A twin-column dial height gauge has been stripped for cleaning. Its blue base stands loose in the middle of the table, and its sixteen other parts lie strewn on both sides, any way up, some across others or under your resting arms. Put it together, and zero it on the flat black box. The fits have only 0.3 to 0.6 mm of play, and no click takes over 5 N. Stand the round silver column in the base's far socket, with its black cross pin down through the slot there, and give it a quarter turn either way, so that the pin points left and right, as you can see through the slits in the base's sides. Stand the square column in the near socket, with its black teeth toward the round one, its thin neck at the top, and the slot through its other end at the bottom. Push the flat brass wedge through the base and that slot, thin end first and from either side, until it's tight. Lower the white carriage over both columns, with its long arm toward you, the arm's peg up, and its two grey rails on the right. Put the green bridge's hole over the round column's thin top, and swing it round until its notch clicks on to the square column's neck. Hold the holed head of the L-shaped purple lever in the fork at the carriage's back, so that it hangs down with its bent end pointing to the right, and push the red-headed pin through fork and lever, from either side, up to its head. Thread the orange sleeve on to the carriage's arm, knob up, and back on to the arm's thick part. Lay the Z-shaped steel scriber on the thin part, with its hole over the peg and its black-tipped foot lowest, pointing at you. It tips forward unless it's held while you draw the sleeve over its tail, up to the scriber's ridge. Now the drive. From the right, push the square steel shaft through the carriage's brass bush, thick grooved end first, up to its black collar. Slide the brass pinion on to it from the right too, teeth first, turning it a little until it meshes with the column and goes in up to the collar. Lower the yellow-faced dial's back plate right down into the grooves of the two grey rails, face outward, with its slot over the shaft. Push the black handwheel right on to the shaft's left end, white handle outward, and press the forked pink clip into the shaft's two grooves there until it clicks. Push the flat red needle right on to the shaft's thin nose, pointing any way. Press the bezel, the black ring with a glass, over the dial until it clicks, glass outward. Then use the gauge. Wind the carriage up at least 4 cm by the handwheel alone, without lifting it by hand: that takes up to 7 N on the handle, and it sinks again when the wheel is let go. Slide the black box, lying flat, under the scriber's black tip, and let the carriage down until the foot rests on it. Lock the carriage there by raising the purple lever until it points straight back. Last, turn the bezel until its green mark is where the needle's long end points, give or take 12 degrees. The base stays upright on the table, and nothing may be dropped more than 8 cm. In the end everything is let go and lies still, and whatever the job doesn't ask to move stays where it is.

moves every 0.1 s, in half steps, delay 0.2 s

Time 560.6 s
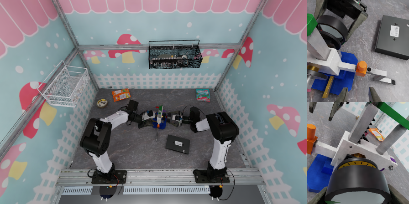C551 R528704372408524530514449585073 L501701359582558499502495400028

R489502503
R484502504
R481502507
R488502511
R495502515
R501502516500506497490
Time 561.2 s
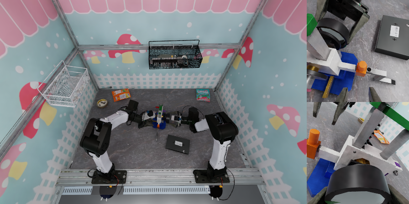C551 R525704370407524527512449585073 L501701359582558499502495400028

R501502516502506496490
R502502514500506497490
R502502514
R501504510
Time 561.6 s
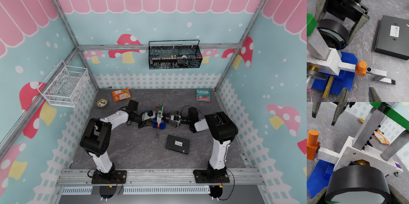C551 R525704371407524528512449585073 L501701359582558499502495400028

R501506507
R501506501
R500506500
R500504500
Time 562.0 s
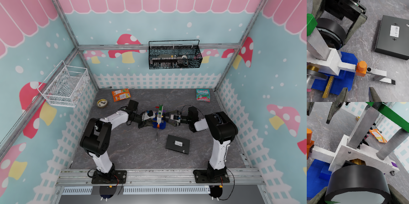C551 R525703373408525530514449585073 L501701359582558499502495400028

hold
hold
hold
hold
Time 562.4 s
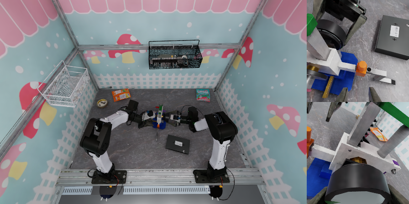C551 R525704373408526530514450585073 L501701359582558499502495400028

R499498499
R497498500503498500490
R494498500
R494500500
R496500498
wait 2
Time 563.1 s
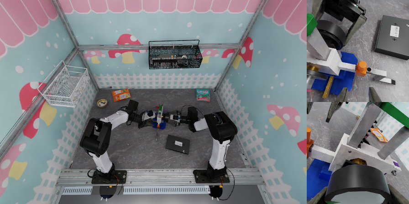C551 R524704373408526530513449585073 L501701359582558499502495400028

hold
R497500500
R496500501
R496498501
R493500501
R496500501
R496500501
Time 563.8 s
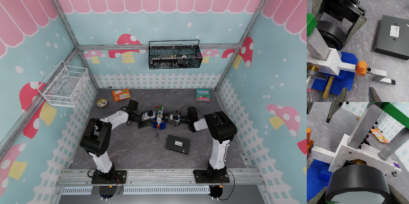C551 R524704373408525529513448585073 L501701359582558499502495400028

R496500501
R496500501
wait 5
R506500500
R506502500
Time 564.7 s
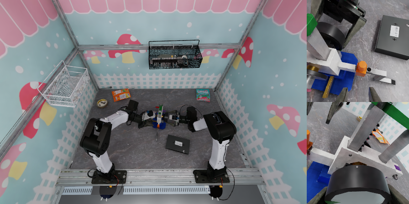C551 R523704373408525529513448584073 L501701359582558499502495400028

R500502500
R497502500
R493502501
R490502501
R491502503
R494500503
R496500501
R496500501
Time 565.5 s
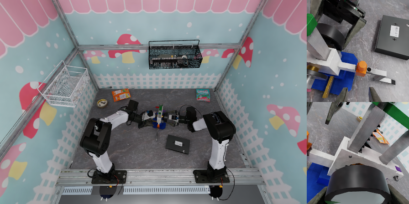C551 R522704373408525529513448584073 L501701359582558499502495400028

R496500501
R496500501
R496500501
R496502501
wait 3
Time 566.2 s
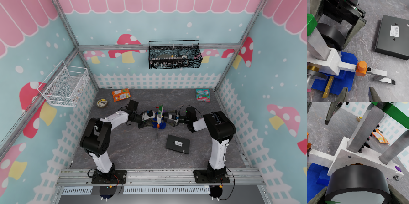C551 R522704373408525529513449585073 L501701359582558499502495400028

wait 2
R497500500500500500521 L478490518513504496500
R497500500500500500521 L455482537526508492500
R524496494499500499516 L449482554539510488500
R557488487499502499500 L456486561546514487500
R560490485492506494500 L470500556550520489500
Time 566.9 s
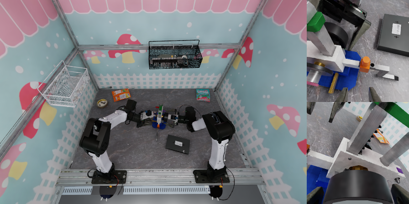C551 R521704373408526530513449585092 L496699364583556503501504400028

R554488482487508493500 L476502556553520489500
R529486478486506491500 L476502562558520489500
R519496476483506488500 L477500563561518489500
R520508475478508485500 L481502565563518490506
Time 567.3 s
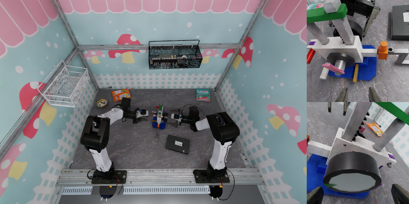C551 R527703374410529533516452586092 L491701372586551509495525403028

R520510475476510484500 L484506565561516492506
R519510474476512481500 L497510564560516493506
R518508472476512481500 L508516564557514493500
R521508469475512477495 L537520556547512494500
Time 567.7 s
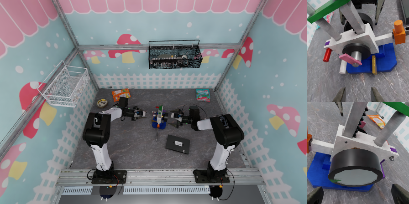C551 R529704372414539534518461590092 L488703381588545515489550414034

R524508467474514475495 L559522551537508495500
R521504472481510480500 L556512538527506497500
R524502467479512478493 L540502528517502498500
R529504461475512474494 L512496524510496499500
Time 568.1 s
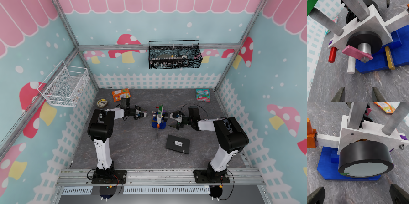C551 R530706369422552533520470593088 L495708386590540517486565425035

R534502451474512470491 L498496524506494500500
R537500449474512470494 L494502520503494500500
R538504444474512470492 L494504517
R541508442474512470495 L495506515
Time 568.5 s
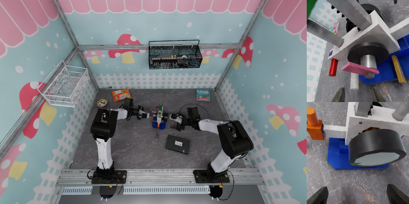C551 R532707364431566531522478595077 L497707387591538518486568428035

R544504439475510468493 L494506514
R546500438477510470495 L495506510
R547496436477508470493 L496504507
R549496432477508470495
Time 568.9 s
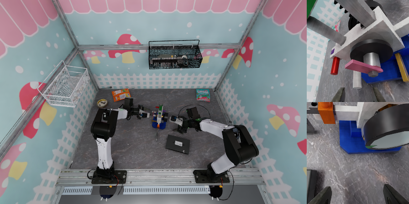C551 R537709358444579526523485596068 L497707389591538519487568428035

R551494429477508467495
R553494425477508467500
R559492422477506467500
R562492420477506467500
